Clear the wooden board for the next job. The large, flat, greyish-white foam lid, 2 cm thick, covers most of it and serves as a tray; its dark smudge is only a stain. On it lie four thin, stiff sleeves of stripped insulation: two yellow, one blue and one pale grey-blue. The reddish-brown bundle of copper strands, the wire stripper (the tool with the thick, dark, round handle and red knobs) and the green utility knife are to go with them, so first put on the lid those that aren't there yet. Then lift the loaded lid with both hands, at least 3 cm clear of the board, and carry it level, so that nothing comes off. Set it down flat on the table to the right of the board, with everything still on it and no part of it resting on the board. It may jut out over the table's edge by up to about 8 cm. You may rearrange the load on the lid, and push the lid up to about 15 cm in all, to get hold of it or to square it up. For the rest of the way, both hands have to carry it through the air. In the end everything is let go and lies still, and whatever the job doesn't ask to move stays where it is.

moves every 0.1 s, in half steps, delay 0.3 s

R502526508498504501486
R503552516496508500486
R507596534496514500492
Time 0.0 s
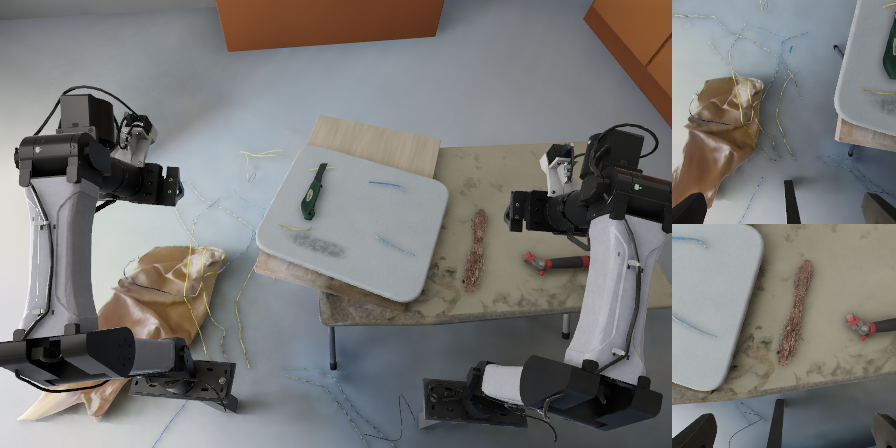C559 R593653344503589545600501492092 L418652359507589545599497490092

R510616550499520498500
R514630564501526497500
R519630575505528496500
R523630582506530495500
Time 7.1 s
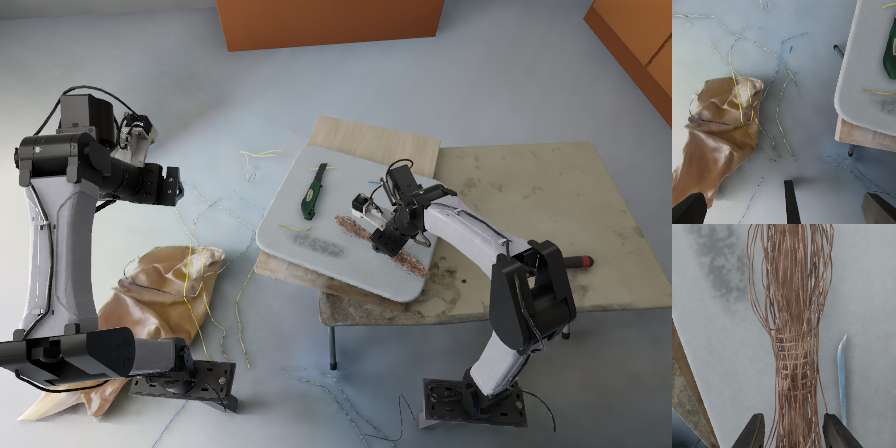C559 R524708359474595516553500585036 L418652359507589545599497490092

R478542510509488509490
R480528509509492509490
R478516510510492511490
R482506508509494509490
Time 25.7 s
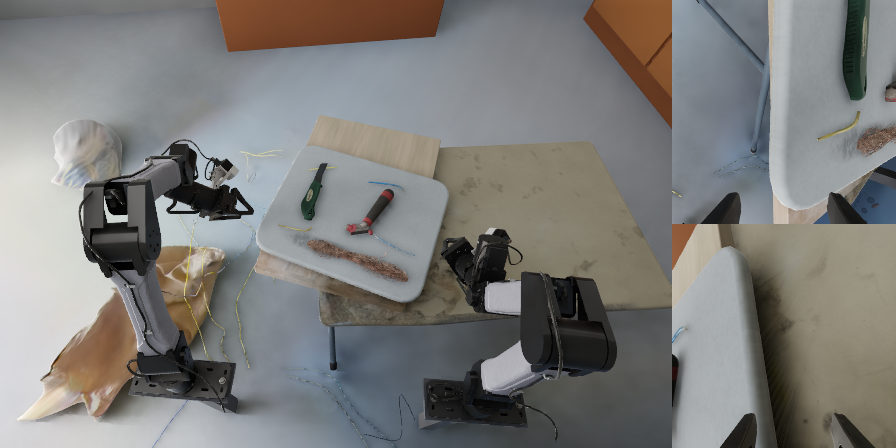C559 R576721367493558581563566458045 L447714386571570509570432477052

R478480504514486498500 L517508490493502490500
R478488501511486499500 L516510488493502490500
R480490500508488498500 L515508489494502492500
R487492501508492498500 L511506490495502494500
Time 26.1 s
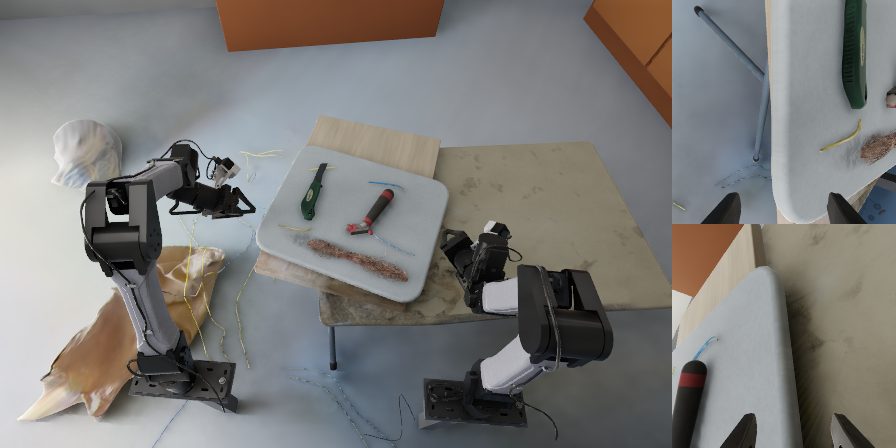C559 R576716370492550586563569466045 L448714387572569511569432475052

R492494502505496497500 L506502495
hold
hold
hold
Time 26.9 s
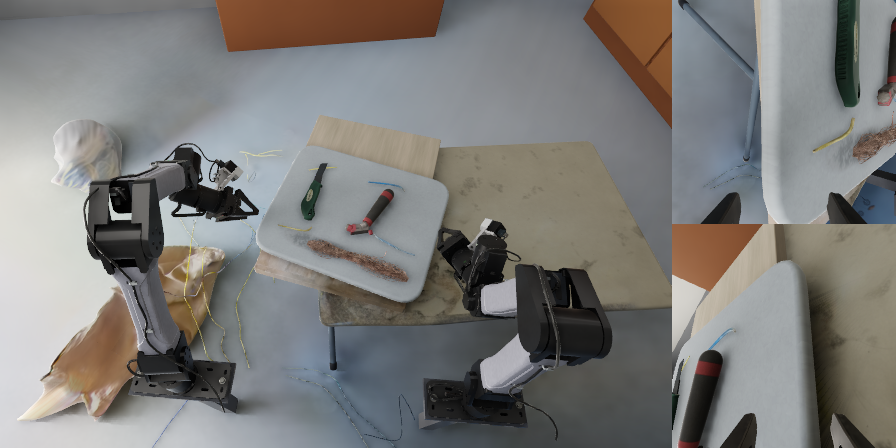C559 R573715371487546588566570473045 L450715386574566509566429476052

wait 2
R492512502500500500507 L509512496
R482522504501500502507 L521522493
R472528506 L531530490
R474524510 L532528498505498502500
R483510515507506501500 L527522505507496501500
R491504518508508503500 L518518509507496501500
R495502518508510503500 L513514514508496503500
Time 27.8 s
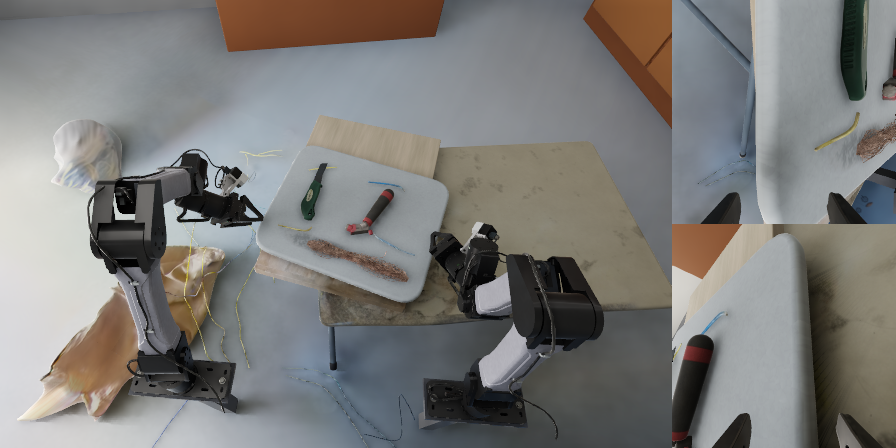C559 R568721370484549586567569474051 L454719383575566506566428478052

R496502520506510504500 L513514514508496503500
R494502520506508504500 L515516508506498504500
R495500522506508504500 L514518507506498504500
R499494522508508503500 L507514510506496504500
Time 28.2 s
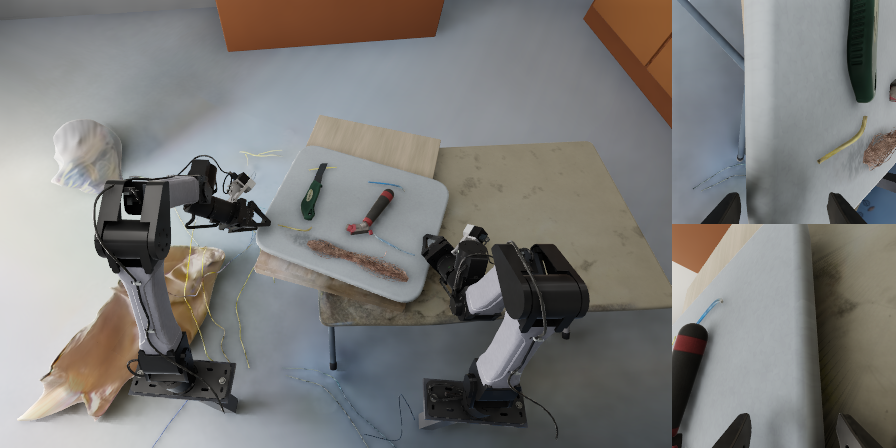C559 R565724371484548586567569474051 L457722382575566507565428477052

R504486522508508503500 L499512512504496505500
R505486520506508504500 L495506513504496505500
R505486520505506502500 L494504511504498505500
R505486520505506502500 L494504511504498505500
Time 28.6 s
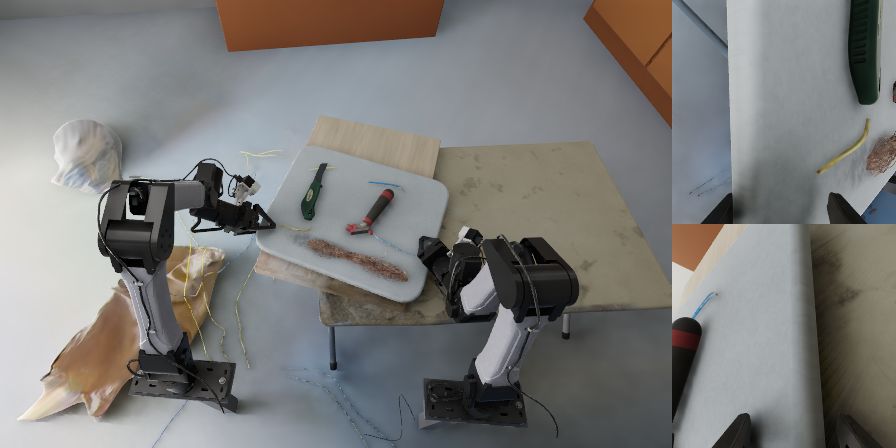C559 R564726371484548586567569474051 L460724381575565507565428477052

R505486520505506502500 L494504511504498505500
R503488516505506502500 L495504509504498505500
R502494510 L495502509
R502498504 L498502505
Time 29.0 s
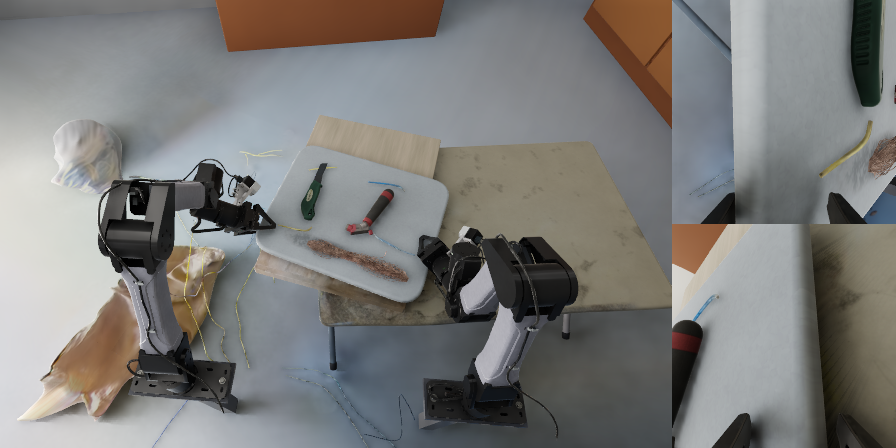C559 R564725372485547587567570474051 L460724382575566508565428477052

hold
hold
hold
hold
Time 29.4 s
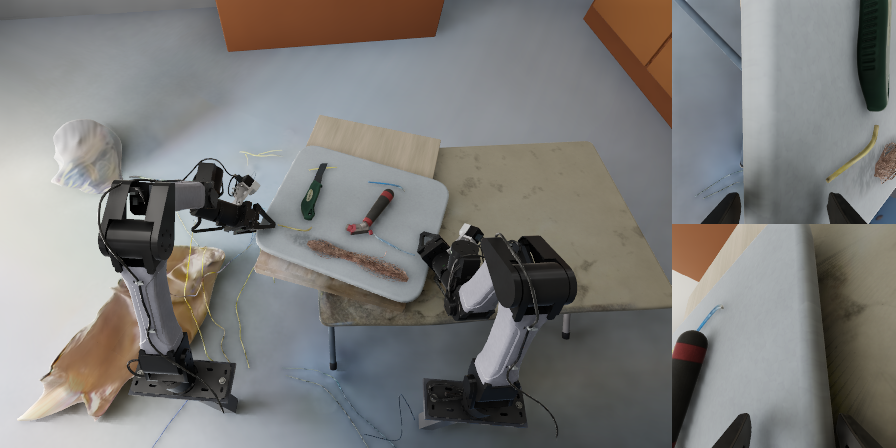C559 R564725373487546588566570473051 L459725383574567510567429476052

hold
R500500500500500500494 L500498500499500498494
R500500500498500501494 L500498500499500498494
R500500500500500500488 L500498500500500500488
R500500500498500501488 L500498500500500500488
R499502498498500501488 L500498500499500498488
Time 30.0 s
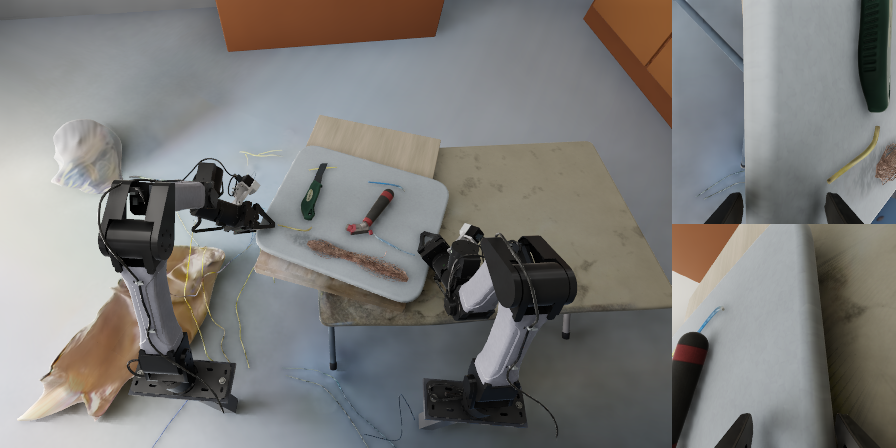C559 R564724373487545588566571474046 L459725383574567510567430476047

R499502498498500501488 L500498500499500498488
R499500498500498500488 L500500500500500500488
R497500499500498500488 L498500501500500500488
R497500499500498500494 L498500501500500500494
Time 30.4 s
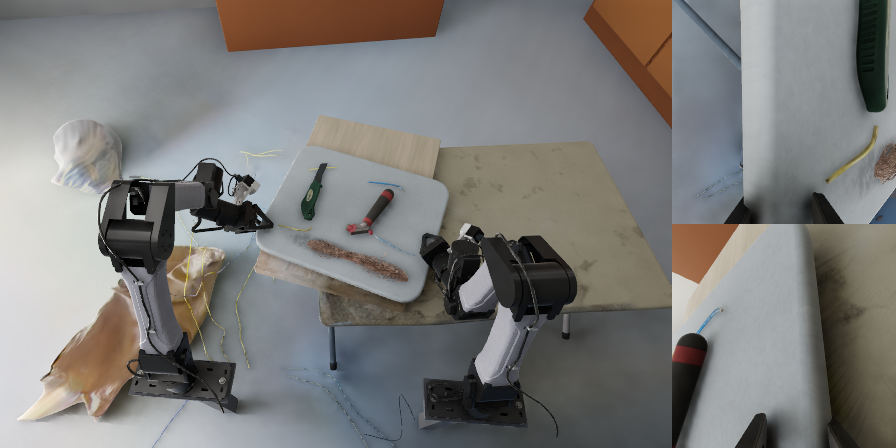C559 R565725373487546588566570473031 L459725383574566510566429476030

R497500499500498500494 L498500501501500502494
R497500499500498500494 L498500501501500502494
R497500499500498500504 L498500501501500502504
hold
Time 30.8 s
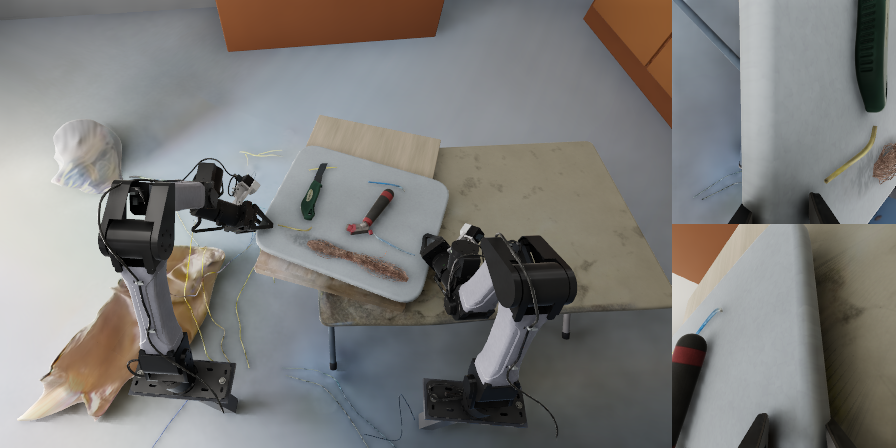C559 R565725373487546588566570473031 L459725383574566510566429477030

hold
R500482500 L497482499
R500462500 L499462498
R499436498 L500436500
R500414500 L498408501
R506398504 L504384500
R511386510507500501500 L510370502509500500500
R539402513511498499500 L538384502513500500500
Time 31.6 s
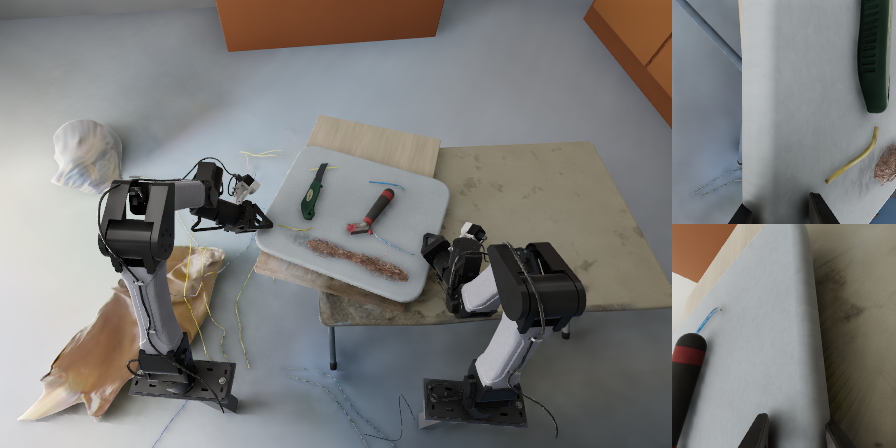C559 R565721372487549586566569470030 L459723382574567507566428479030

R566420513513498500500 L569400501517500499500
R572438513516498497500 L579420503519500498500
R577442513517496494504 L585434502522500496500
R580436516523494492500 L587438506527500492500
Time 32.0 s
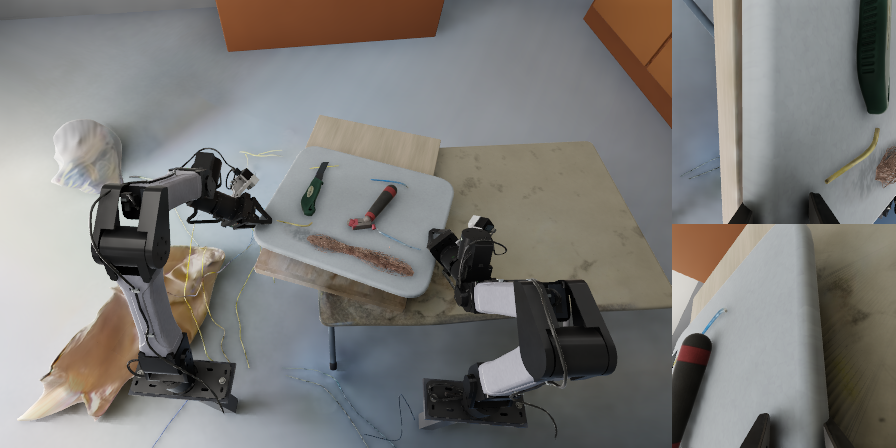C559 R568713369485552584564570468029 L463714379573568504568428485030

R579430518524492491500 L586436510531502490500
R582430519524492491500 L592436512531500490500
R584432520526492490500 L594438512531500490500
R580434520526490490500 L589436511531500490500
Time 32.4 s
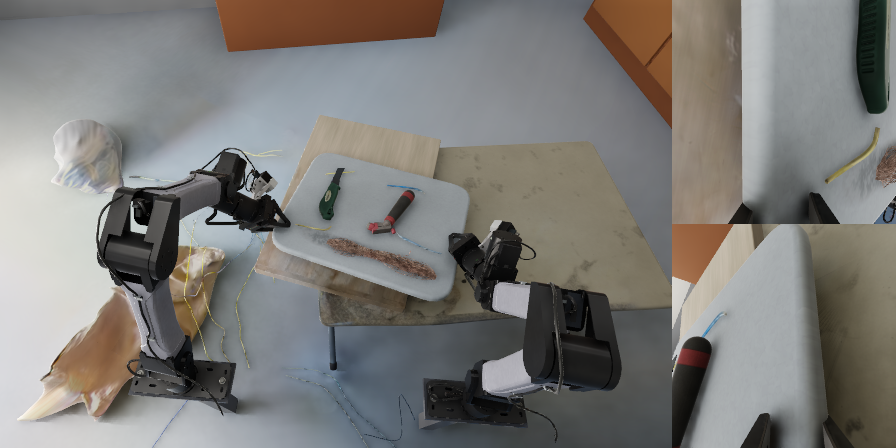C559 R581714367486555582562570464028 L475713375571570502570430488030

R582440519524488489500 L592436512532500492500
R583444521522486490500 L594438512532500492500
R578446521522486490500 L590440513533500491500
R581446517523486487504 L593442514533500491500
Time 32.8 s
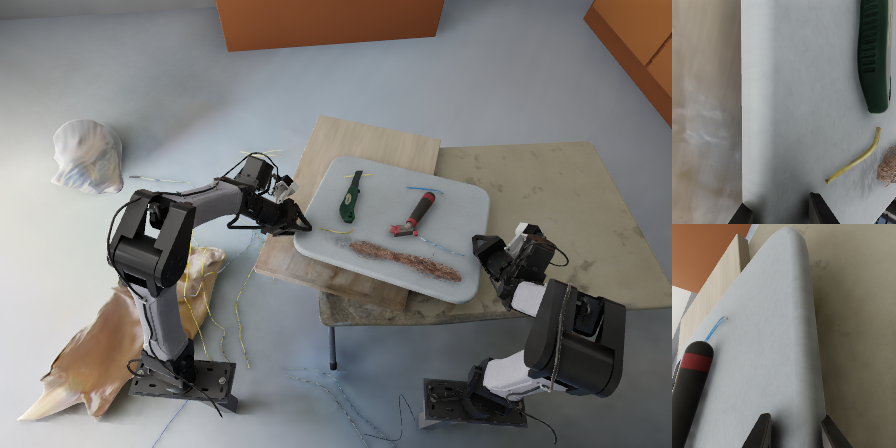C559 R594713365487554583561570464027 L488713373571570502570429489030

R583446517521486488500 L597442514533500489500
R580448516521486488500 L595444515533500489500
R586450513520488486500 L601446517533502489500
R591454511518488487500 L606448519533502489500
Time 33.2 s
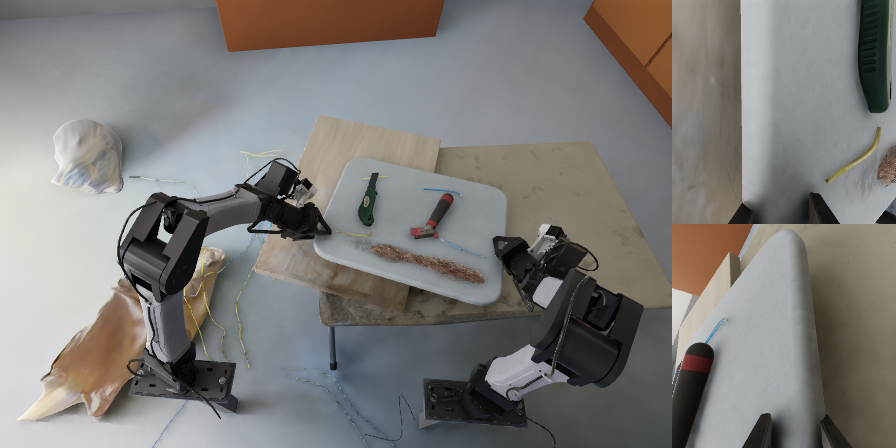C559 R607712364485553584561571466027 L500712369571571504571430490030

R587456508518488487500 L603452518530502488500
R589458507516488488500 L604452515530502488500
R589458503516488488500 L606452515528502489500
R586458504515488489500 L603450514528502489500
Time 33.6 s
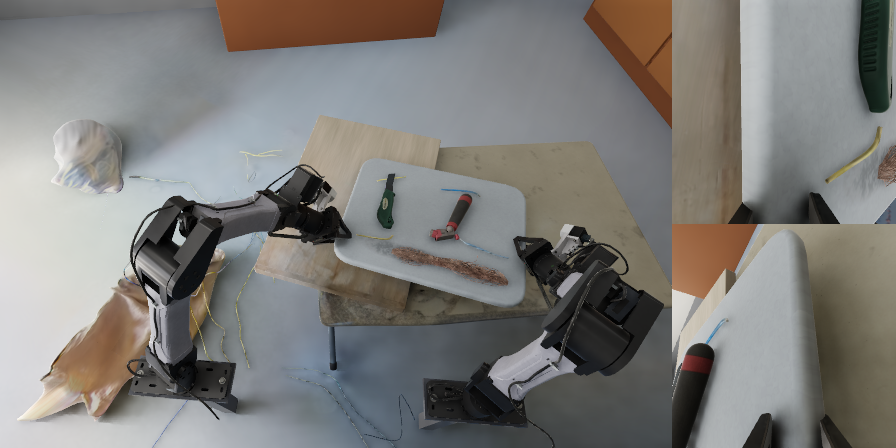C559 R620712364484551584562572468027 L513712367570571506571430490030

R587458502515490489500 L605450513527502487500
R588460499515490489500 L604452509527502487500
R583464499515490489500 L599452509527502487500
R587464497513488490500 L605452507526502490500
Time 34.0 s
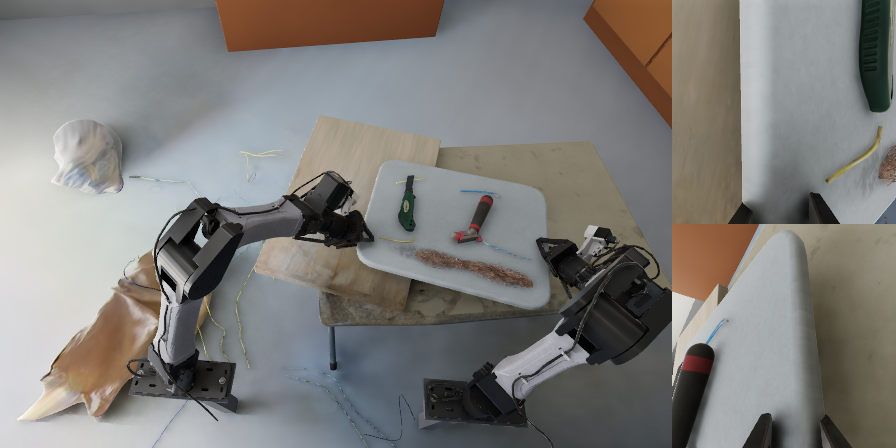C559 R633711363483551585563572470027 L527712365570571507571430490030

R588464494513490490500 L606450506526502490500
R583464494514490491500 L600448506526502490500
R582466491514490491500 L598448503524502491500
R582470491512490492500 L599450500523502492500
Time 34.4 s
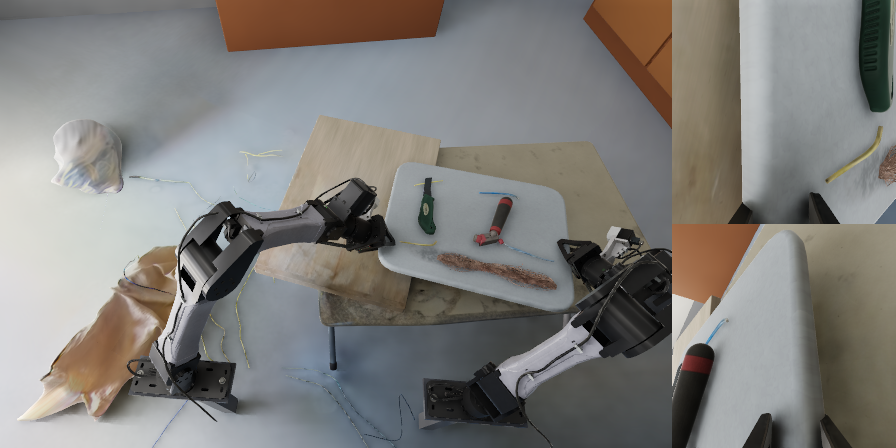C559 R647711362482550585564571471027 L540713363571570508571430490030

R577470491510490493500 L596450502523502492500
R578468488512490492500 L597450499523502492500
R580468487510490493500 L598448496523502492500
R576468487512490492500 L591448497523502492500
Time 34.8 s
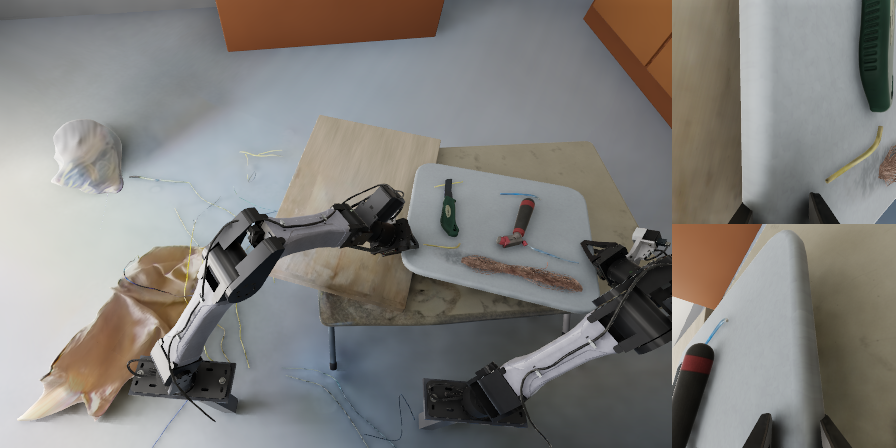C559 R661711361482550585564571472027 L554713361571570509571430490030

R569488488510490493500 L587468497523502492500
R564508486511490495500 L580486496523502492500
R541504490511490495500 L557482504521504493500
R520518491511492495500 L536498507521504493500
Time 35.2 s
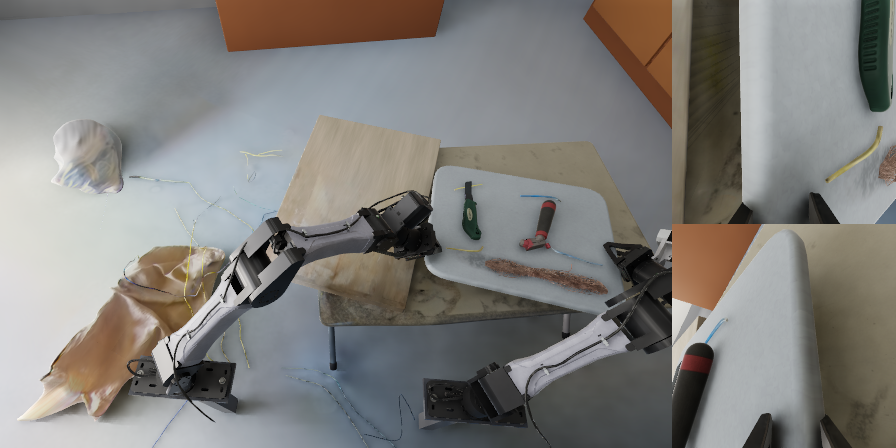C559 R674712360481550585565571473027 L567714358571570510571430490030

R504522494513494494500 L522504514520504491500
R502504499514494491500 L520492519522504490500
R503516501514494491500 L520506519521502488500
R501524502515494493500 L520512519522502490500
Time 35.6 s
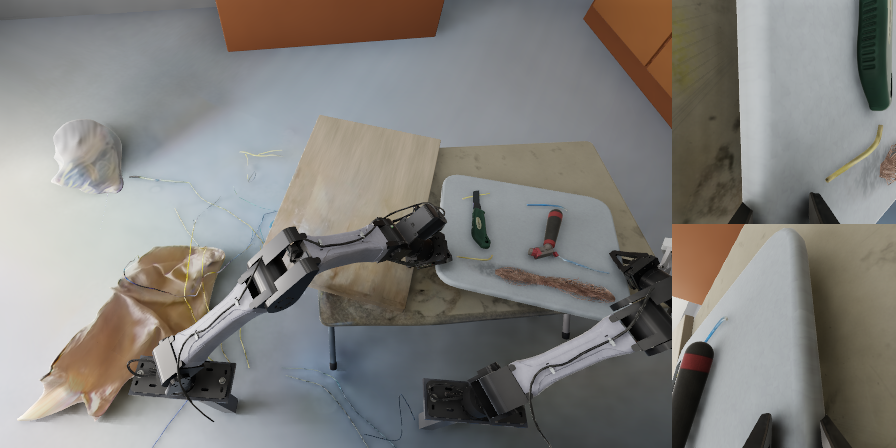C559 R679720358479551584564572473027 L572721356570571510572431490030

R501528502515494493500 L520514519522502490500
R499532498511496495500 L519514518522502490500
R498532496507496497500 L517510517519502489500
R499532494505498496500 L517506517517502490500
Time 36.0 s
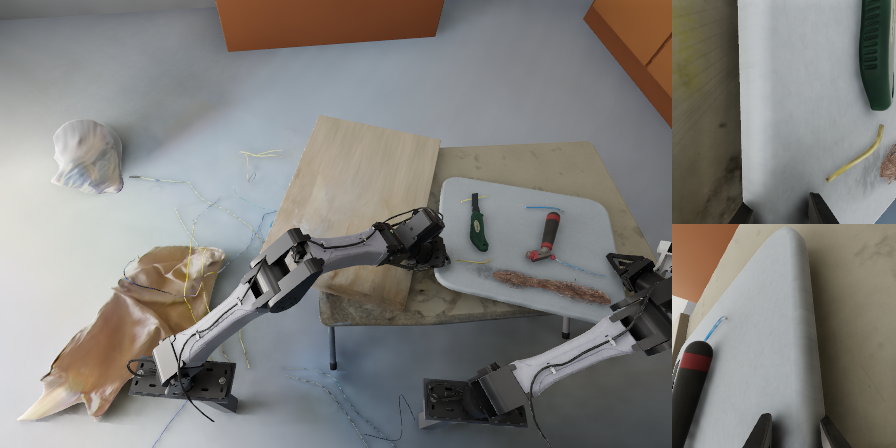C559 R679724359479548585566571476027 L572726356570571511571431489029

R498530492 L518502514517502490500
R498530492 L518502514515500491500
R498530492 L518502514515500489500
R496534491 L518504514513500490500
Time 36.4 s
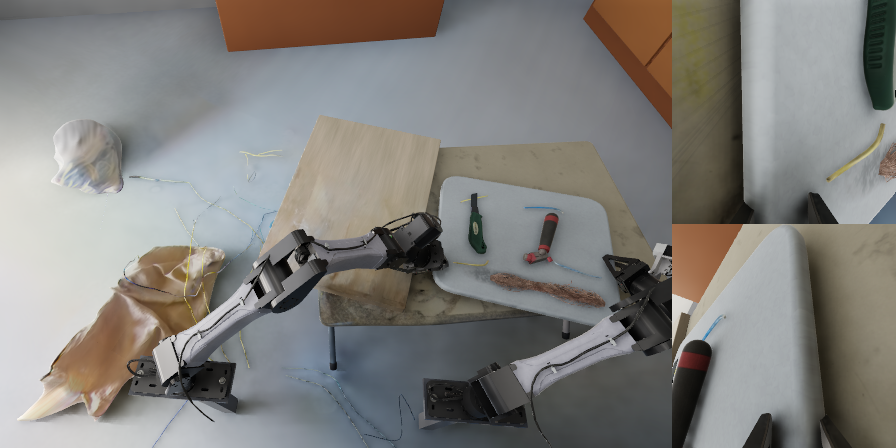C559 R679727359479545587567571479027 L572730357570570511571431487029

R496534491 L517506512513500490500
R496530491 L517506512513500490500
R495526489 L517506512513500490500
R495524489 L515506513513500490504
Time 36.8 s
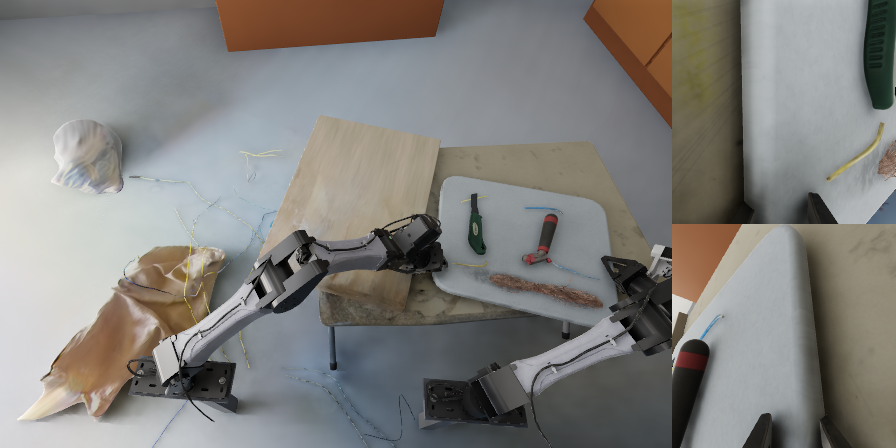C559 R680729360480545587567571479027 L573731357571570512571431486028

R495522489 L517506512511500490500
R493522490 L515506513511500490500
R493522490 L514504511512500492500
R491522491 L511504510510500493500
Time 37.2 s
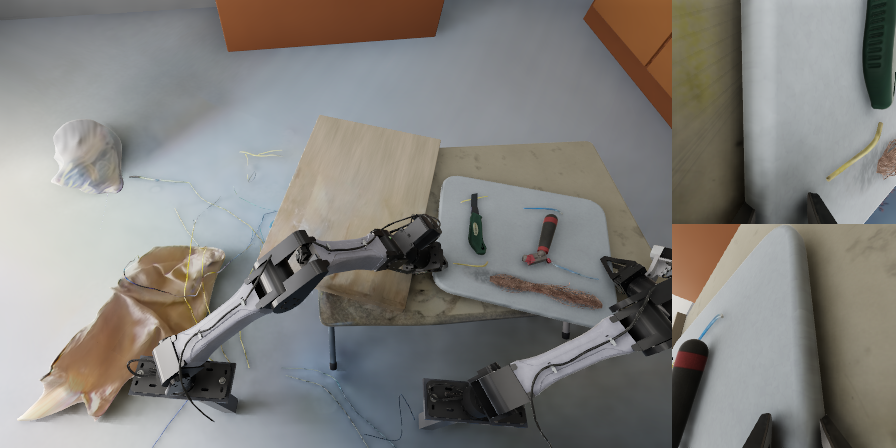C559 R680729360480545587568571479027 L573731357571569512570430486028

R489518492 L511504510510498493500
R490514493 L509504509509498496500
R489514496 L508504507507498497500
R488514497495498504500 L508504507507498497500
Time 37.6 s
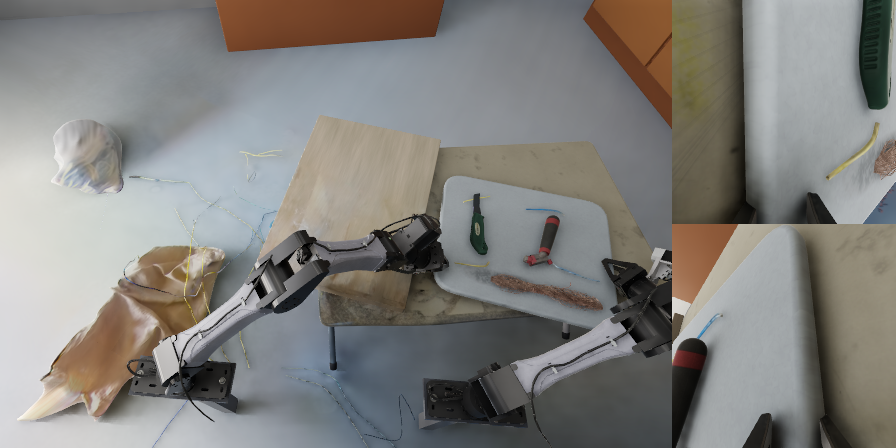C559 R681730358481545587568570479027 L574731358572568513569429484027

R488514497496498506500 L508504507507498497500
R489512496 L508504507507498497500
R490512498 L508504507507498497500
R490512498496498506500 L507504506507498497500
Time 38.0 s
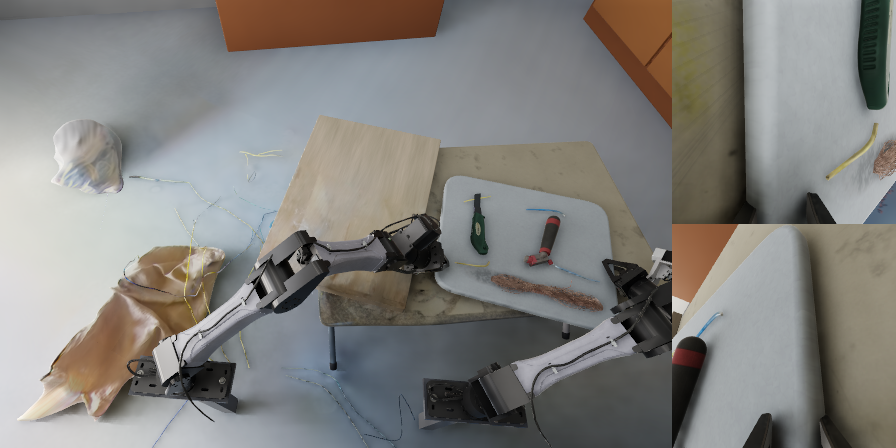C559 R681730358481545587569569480027 L574731358573567513569429484027

R490512498496500506500 L507504506507498497500
R490510498496500506500 L507504506507498497500
R490510498496500506500 L507504506507498497500
R490510498496500506500 L507504506507498497500
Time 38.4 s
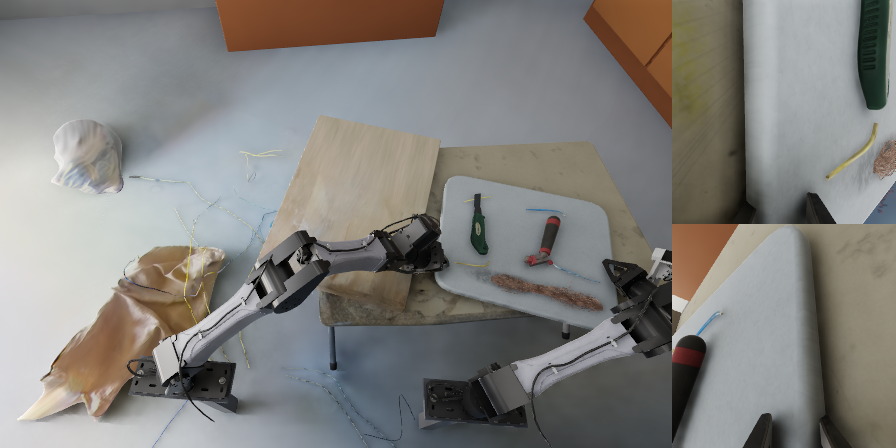C559 R681730358481545587570568480027 L574731358573567513569429484027

R490510498496500506500 L507504506507498497500
R490510498496500506500 L507504506507498497500
R492510497496500506500 L507504506507498497500
R490510498496500506500 L507504506507498497500
R490510498496500506500 L507504506505498497500
R490510498497500508500 L507504506507498497500
R496506497497500508514 L501500506507498497514
R503500496496500506509 L496494506507498497509
R511494495495502509500 L487490506
R521494493495504509500 L475488503
R532478479495506509500 L458470504498498505500
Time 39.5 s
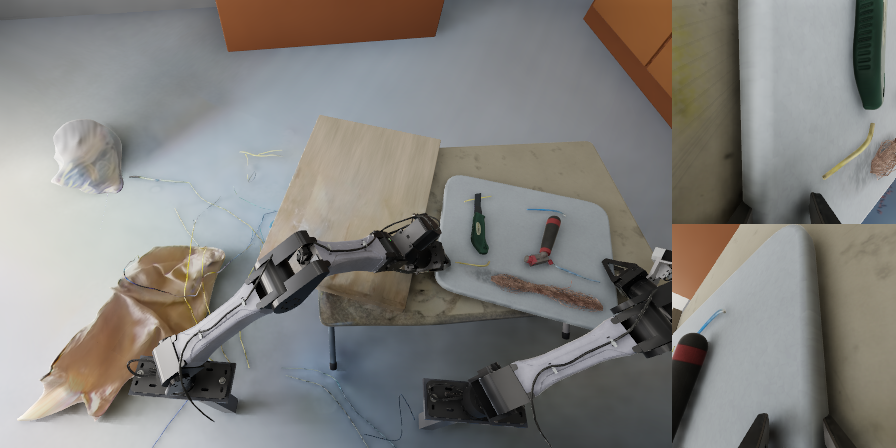C559 R681729358480544588571568482037 L575730358575565515566427482037

R544462462496508506500 L442452507494500507500
R545432450497508504500 L443422505493500508500
R546404439499510503500 L446394507492500506500
R538372445503510501500 L455370512492498506500
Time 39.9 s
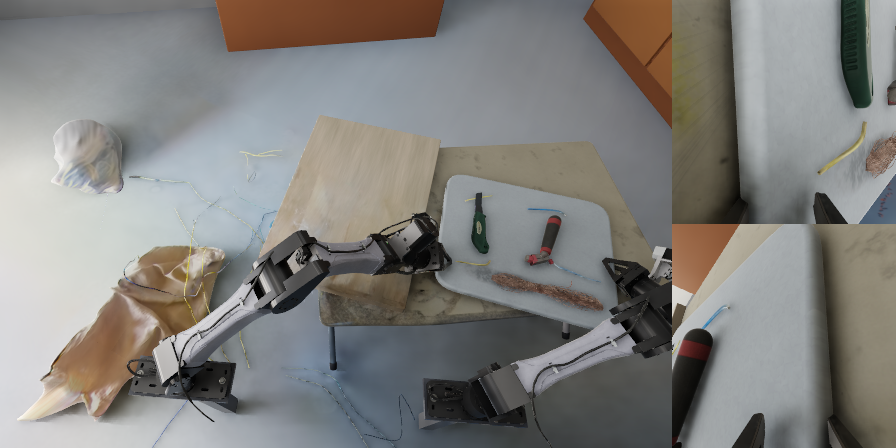C559 R681729358476546586570569483035 L573729358576563517565427479035

R525352460508506498500 L467344509494498501500
R516374482508504498500 L481356502494500496500
R514374491511504495500 L490356498495502494500
R516376492510506493500 L493362499497502493500
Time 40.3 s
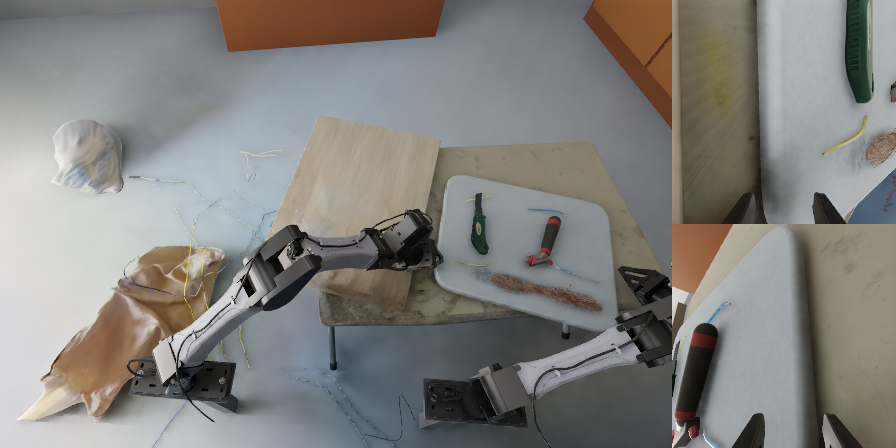C559 R686723348477549584567571477035 L567725359571568517570431481035

R520388495512508492500 L490378498495502494500
R524394500512508488500 L491384500496500491500
R527400501514508487500 L491390500496500491500
R529402502513508485500 L494392501497500488500
